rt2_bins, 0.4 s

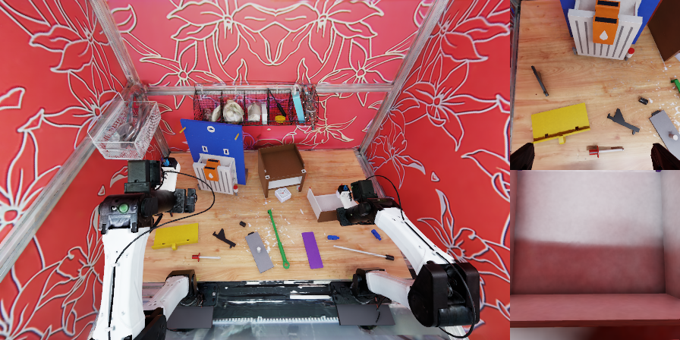R 247 -281 106, 36 10 -93, 15 -99 -5, 12. L 207 300 330, 63 -5 -78, -8 -100 0, 93. Camera -153 63 862, 66 0 -75, -1 -100 -1

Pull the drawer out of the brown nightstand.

0 130 128 127 127 127 128 255 128 128 128 128 128 128 0
